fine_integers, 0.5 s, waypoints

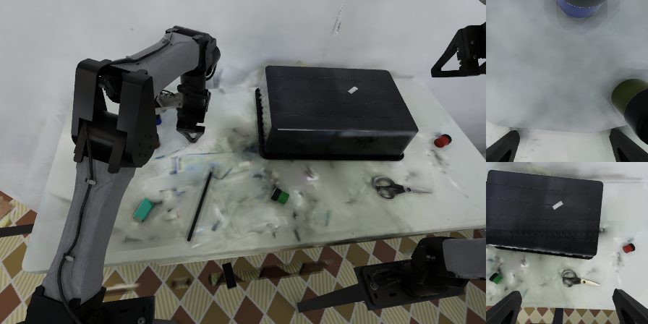R 280 -351 315, 49 1 -87, 1 -100 -1, 92. L 450 113 14, 1 7 -100, 98 -20 0, 92. Camera -27 80 567, 53 -13 -84, -14 -99 6
28011,-35132,31534,-30321,-191,-7864,9200,45023,11328,1382,-23947,-19640,-812,9200

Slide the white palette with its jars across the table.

28010,-35130,31540,-30319,-192,-7867,9200,45305,16489,1446,-23850,-19894,-666,9200
